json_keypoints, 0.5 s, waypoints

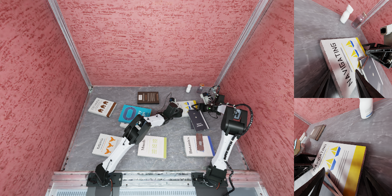R 506 -333 35, 53 65 -55, 40 -76 -51, 83. L 466 -190 29, 59 -64 -50, -34 -75 56, 58. Camera -139 71 925, 63 -1 -77, 0 -100 1
{"right": {"points": [442.3, -411.1, 100.4, 485.2, -294.1, 61.1, 526.7, -372.7, 8.4]}, "left": {"points": [395.4, -113.7, 88.8, 453.3, -219.2, 51.2, 479.6, -160.7, 7.5]}}

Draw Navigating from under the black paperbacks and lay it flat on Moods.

{"right": {"points": [523.4, -335.7, 110.5, 542.2, -209.4, 83.2, 593.2, -272.4, 20.1]}, "left": {"points": [454.1, -89.3, 119.6, 509.3, -197.5, 85.9, 536.7, -142.0, 40.3]}}
